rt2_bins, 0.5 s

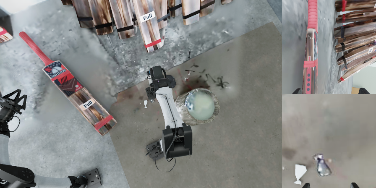R 293 -314 72, 6 3 -100, -11 -99 -4, 46. L 544 330 167, 72 -61 -32, 15 -31 94, 65. Camera 176 -181 947, 16 -7 -98, -39 -92 0

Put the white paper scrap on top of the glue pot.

0 117 155 128 127 135 112 134 128 128 128 128 128 128 79
